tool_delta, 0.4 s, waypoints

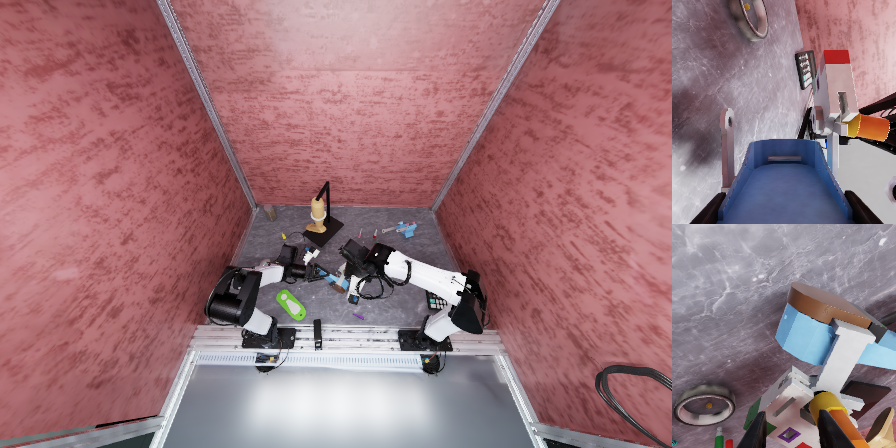R 75 717 331, -21 95 23, -96 -25 16, 31. L -40 768 354, 96 29 -3, 27 -93 -25, 68. Camera 873, 1 77 64, 100 -1 0

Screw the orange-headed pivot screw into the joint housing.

R500499485500500501501 L503504501500500503459
